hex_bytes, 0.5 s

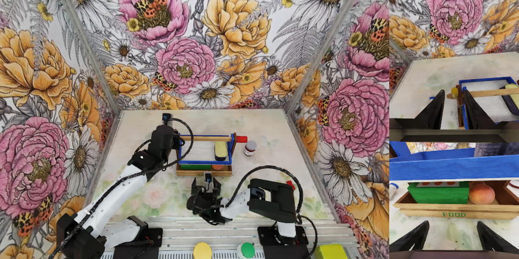R 49 843 363, -6 31 95, 100 6 4, 89. L -100 600 476, 9 41 91, 100 0 -10, 35. Camera 889, 0 78 63, 100 0 0

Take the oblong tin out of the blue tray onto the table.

85C7CB9607DC80B80109D800800800800800800A33
